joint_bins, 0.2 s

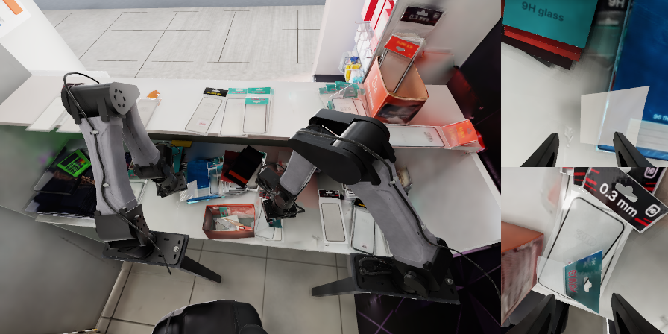R joints 54 139 57 0 -5 35, 181 -24 -275, 0 15 -99, 33 -94 -14, 56. L joints 12 139 35 28 -3 -15, 259 378 -285, 20 10 -97, 44 -90 0, 55. Camera -83 -8 474, 52 11 -84, 12 -99 -6

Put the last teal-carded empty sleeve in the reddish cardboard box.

128 130 129 129 128 128 156 128 128 128 128 128 128 155
